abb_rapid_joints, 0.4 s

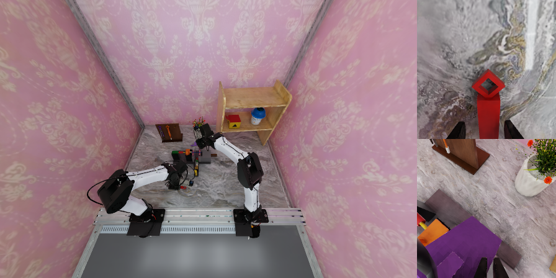R joints 35 112 96 -33 -2 -4, 431 6 175, 50 41 -77, 64 -77 1, 7. L joints -42 88 44 -45 -1 53, 175 149 24, 2 -2 -100, -100 9 -2, 40. Camera -111 -54 898, 62 0 -79, 0 -100 0
T_ROB_R: MoveAbsJ [35.2,111.7,96.3,-33.1,-2.2,-4.0], vmax, fine, tool0;
T_ROB_R: g_MoveTo 7.3;
T_ROB_L: MoveAbsJ [-42.0,87.6,44.5,-45.4,-0.8,52.8], vmax, fine, tool0;
T_ROB_L: g_MoveTo 39.6;

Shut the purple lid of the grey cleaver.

T_ROB_R: MoveAbsJ [38.7,108.7,88.4,-32.3,-0.8,-1.3], vmax, fine, tool0;
T_ROB_R: g_MoveTo 6.8;
T_ROB_L: MoveAbsJ [-41.8,88.6,43.6,-44.7,-0.8,53.0], vmax, fine, tool0;
T_ROB_L: g_MoveTo 38.8;
